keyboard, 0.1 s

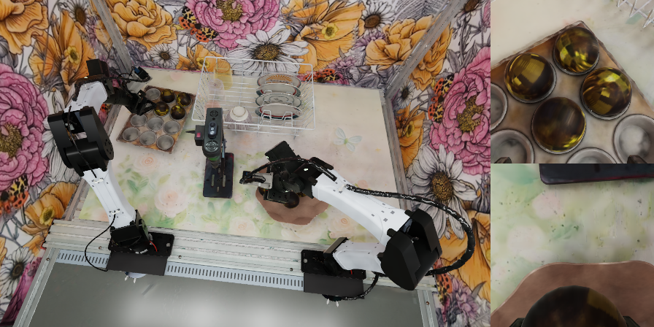R 87 779 318, -33 92 22, 12 -19 97, 57. L -342 771 658, 52 70 48, 69 -1 -72, 68. Camera 895, 2 89 46, 100 -2 0

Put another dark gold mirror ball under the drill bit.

R> a1 r1 x2
